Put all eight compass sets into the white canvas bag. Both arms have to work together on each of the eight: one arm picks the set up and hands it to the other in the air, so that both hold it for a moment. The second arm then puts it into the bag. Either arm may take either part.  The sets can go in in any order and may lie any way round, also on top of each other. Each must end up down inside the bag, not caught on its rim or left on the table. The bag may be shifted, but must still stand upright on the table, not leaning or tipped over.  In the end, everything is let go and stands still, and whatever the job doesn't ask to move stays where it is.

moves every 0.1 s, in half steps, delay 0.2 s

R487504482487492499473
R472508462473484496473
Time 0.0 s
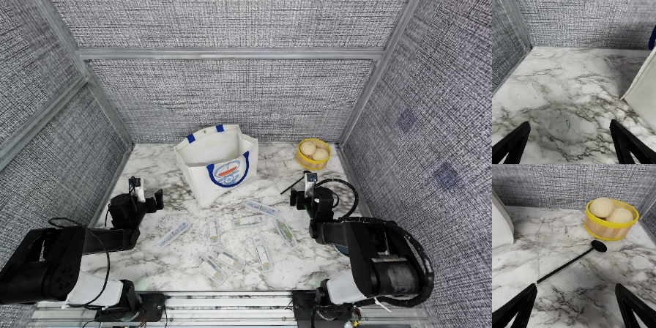C551 R563677363496543590600497506095 L404676359492539592600501508095

R449504429469474492486
R427498405470464491500
R410504386471456489500
R404520369467452488500
R405534368466454484500
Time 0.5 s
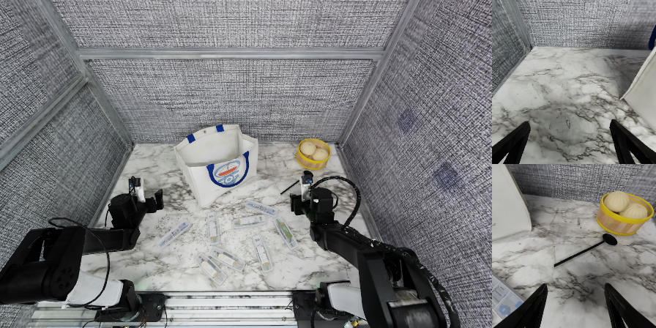C551 R555674353487552584598496518068 L404676359492539592600501508095

R411534370467456479500
R410524380471458481500
R408512387474460484500
R404510392476460485500
R400502396477460486500
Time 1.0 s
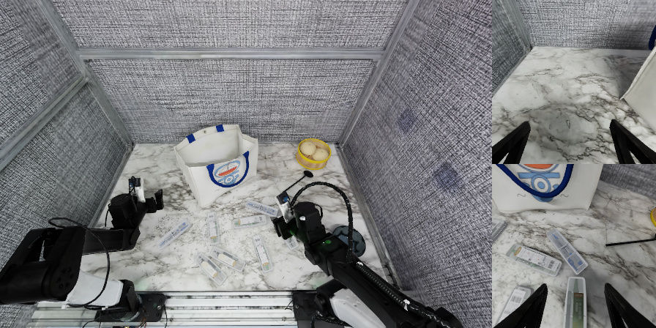C551 R533674330464564568585493552068 L404676359492539592600501508095

R392496399481458491500
R386496402484456493500
R385502409486458497500
R384506416489460503500
R418536432489472500500
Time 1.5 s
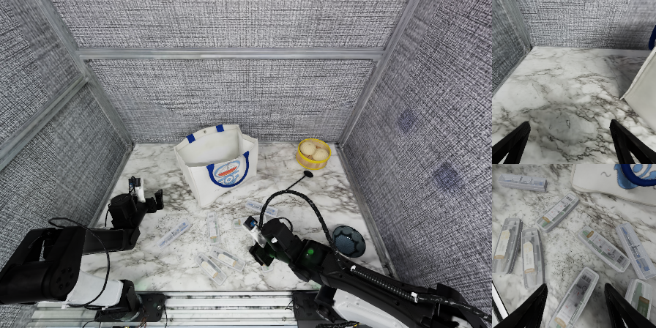C551 R509676306448575542559496580068 L404676359492539592600501508095

R446558446490480499500
R478558468491490497500
R498556479493496496500
R496520496499500501500
R486492506503500508500
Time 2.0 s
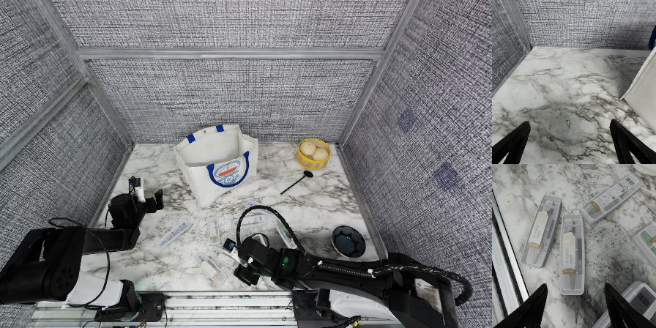C551 R498687294448581526544500590068 L404676359492539592600501508095

R485482507504500510500
R487486505503500508500
R490488504
R492490503
R493490502
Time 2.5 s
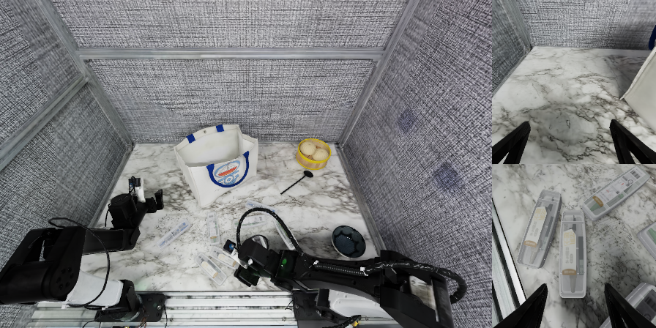C551 R498689294447581526544500590068 L404676359492539592600501508095

R494492500
R494492500
R496492502
R496492502
R496492502
R494492500
R494492500
R496492502
R496492502
R496492502
R486500503504502507500
R476506505506502511500
R478520506504502510500
R483534506503502506500
R490538507
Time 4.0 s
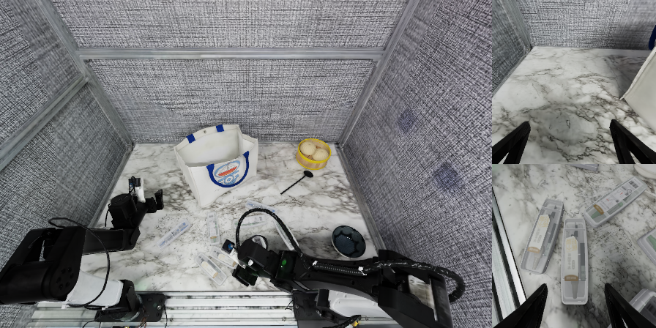C551 R495688294444578527543501590068 L404676359492539592600501508095

R492536506501502501500
R497538503501502499500 L508498497494506500491
R504540501498502496500 L514496494489510500491
R511538497498502493483 L527478492492520503495
R517536494497502492483 L535454495497526506500
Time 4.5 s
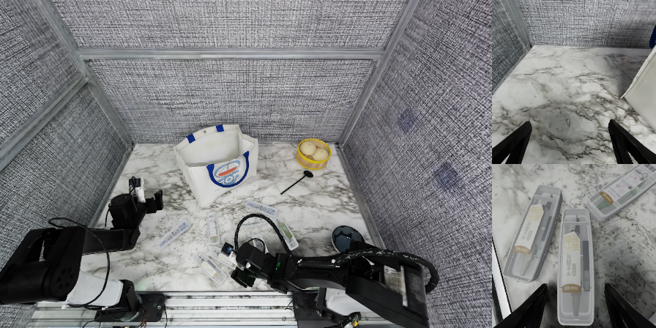C551 R494696294444579527543500590068 L404677358492541591600501508089

R524536490495502487460 L548436493502538507500
R528536488494502486460 L556430487503546508500
R542544482491502478460 L567426482506554511500
R555552478488500469460 L573428476507560513500
R552516475488494472460 L577432471506564514500
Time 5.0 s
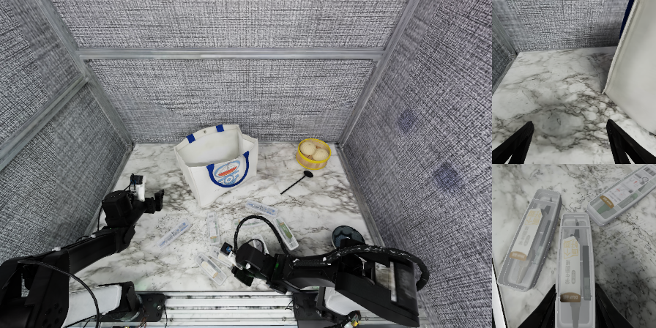C551 R493697295442577528544500590041 L411668356507541591599504490087

R547478471490488473490 L580432469506566514500
R532428481494474483490 L583432466506568514500
R504384496501462496490 L584432461506568514500
R484356534511454508490 L587434459506570514500
R481350557519446512490 L588434454506570514500
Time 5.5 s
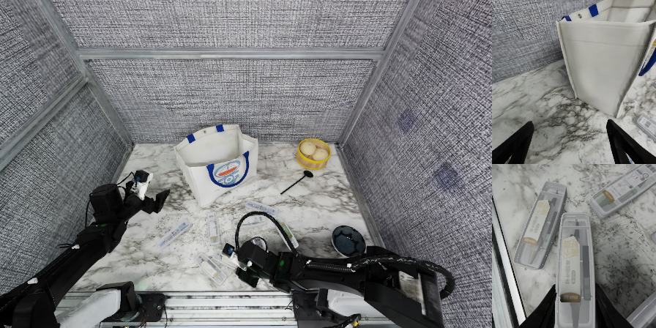C551 R496690294445580523539500592041 L424655352536539585589513456087

R495382578519444507490 L588442454503570514500
R500406583517440502490 L588448454500572511500
R500416583517436502490 L584450453500570511500
R498416581516434504490 L581450453500568511500
R496406579517436508490 L581442456503564511500
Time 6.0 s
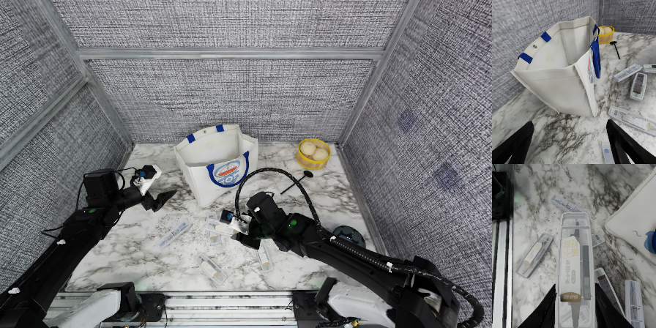C551 R494661314433572520519490598041 L437642348562540567564522427087

R493400579516438512490 L580434460507562510500
R492402581514444511490 L582430481511552508500
R492402581513450510490 L582430498514542508500
R483412564511460508490 L584454508511528505500
R478422549511468508490 L578476514507514504500
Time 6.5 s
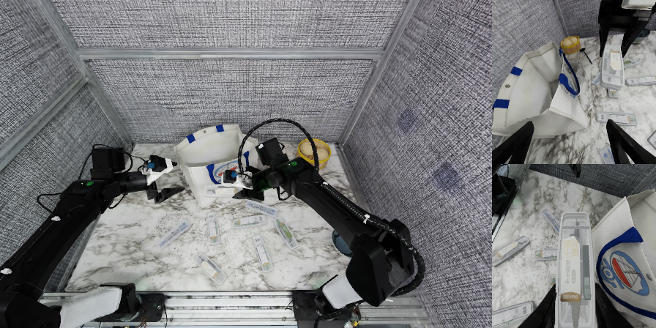C551 R493641340426566511492474596041 L452630346578544544533531411087

R473448510503476506490 L568498513501506501500
R470468488497482503490 L561496517
R480490478492486500490 L550490517
R484500476492490500490 L543484516504500498500
R494514489490494499490 L534484513503500497487
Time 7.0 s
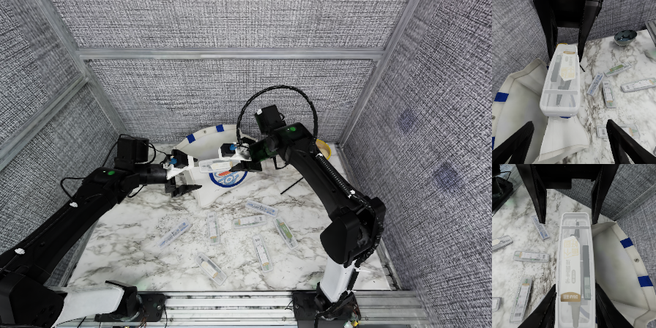C551 R490626352422562510481462590041 L467629347581546536522534408087

R501522496491498497490 L527484512503500497487
R500522497491498497490 L516484507503500497493
R500520497491498497490 L507484501
R498520496491498497490 L504482501
R498520496491498497490 L504482501
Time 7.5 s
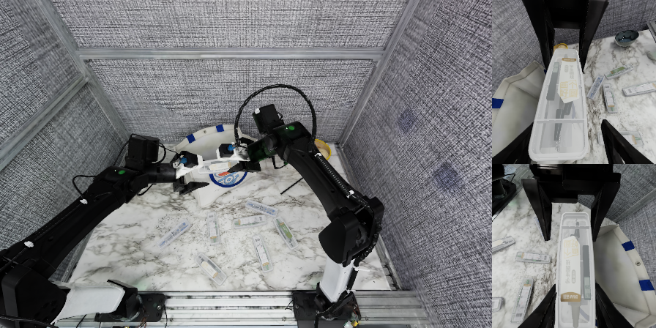C551 R489625351422562508479462590041 L471630348581546536521534408074

R498520496491498497490 L504484501
R498520496491498497490 L504484501
R498520496491498497490 L504484501
R498518496493498499490 L504484501
R500512494494498500490 L504484501
R500506494 L504484501
R498502496 L503486500
R498498496 L503486500
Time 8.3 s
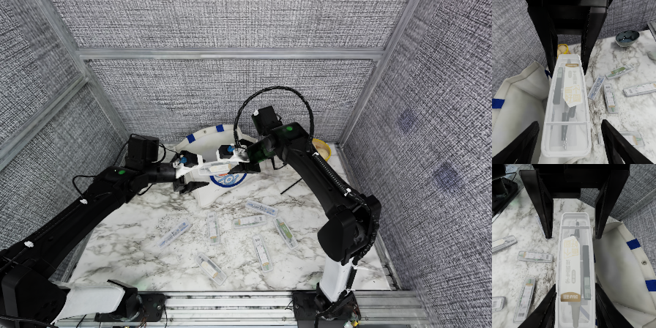C551 R489628351423564506479465591041 L471629348581546536521534408074

R498498496 L504490498
R498498496 L504488498
R497498494 L504490498
R497498494 L504490498
R497498494 L503490497
R498498496 L503490497
R498498496 L503490497
R498498496 L503490497
R498496496 L503490497
R498498496 L503490497
R498496496 L503492497
R498498496 L503494497
R498496496 L503494497
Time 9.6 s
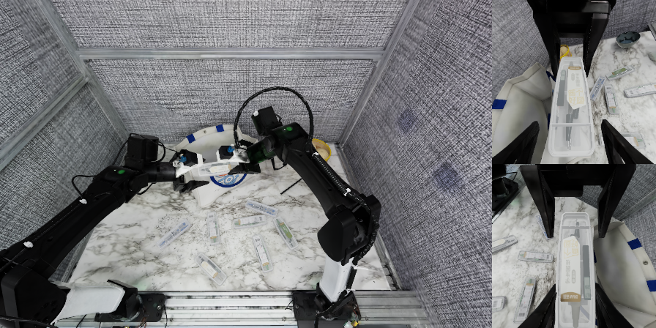C551 R489628351423564506479465591041 L472629349582545536522534409074

R498496496 L501494499
R498498496 L501496499501500499460
R498496496 L501498499501500499460
R498496496 L500498497501500499460
R498498493 L499498499503500500461
R498498493 L499498499503500500462
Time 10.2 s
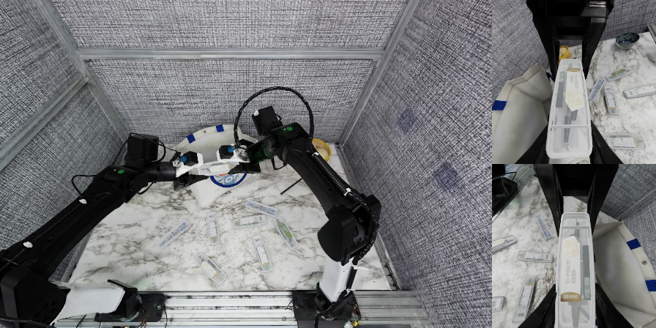C551 R489628352423563507479465591041 L472628348582545536522534409039

R498498493 L499498499503500500462
R500498494
R500498494
R500498494
R498498493
R500498494
R500498494
R500498494497498500526
R500500494497498500526
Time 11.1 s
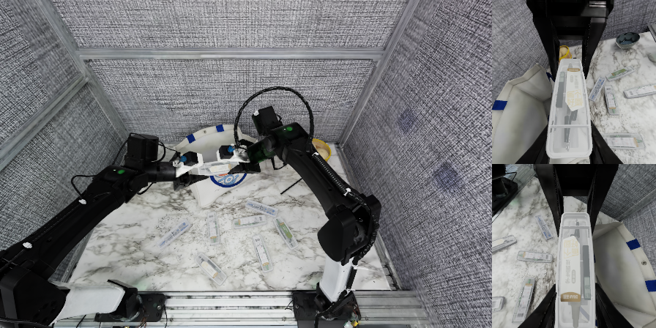C551 R489628352423563506478465591041 L472628348582545536522534409039

R500498494497498500524
L500506500
L500510500
L500510500
L500510500
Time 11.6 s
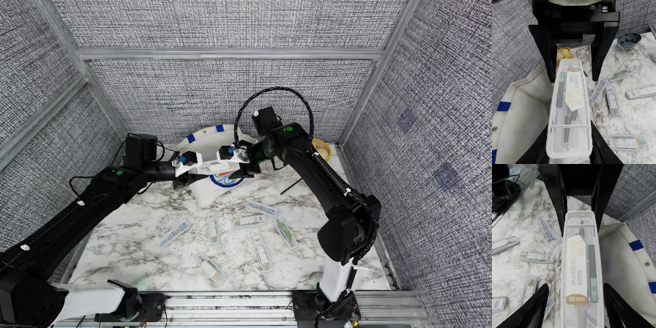C551 R489628351423563505478466591065 L472627348582543538522537410039

R524498490497494500509 L481510476492506500490
R548500474493488499509 L462510456487512499490
R581488525503504500500 L425496489484494499490
R604474580513520504500 L397480532483472498490
R584498548510542501500 L428484589472456498490
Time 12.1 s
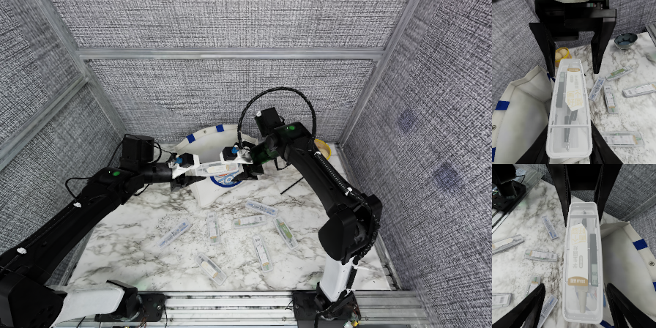C551 R493629350423564502476468592074 L469626346582543536521536409039

R558538489498554496500 L472490628462450499490
R508572416484560493500 L506530636444450507490
R478552399489566497500 L513568626428450517490
R461540410496572502500 L518596606426458531490
R462546422494578503500 L522608596429470543490
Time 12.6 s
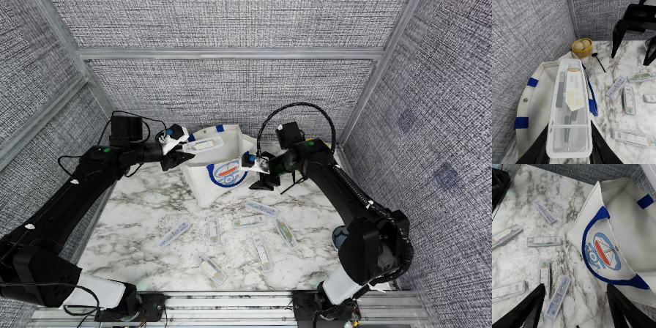C551 R506639345428568514497477597074 L459622367572549549543524413039

R462554427492582506500 L527626584443482548490
R462556430492586509500 L527642570453490549490
R460554426492584511500 L519656541460492545490
R457548426490584516500 L513654524467492540490
R452556423492578517500 L506656503471490536490
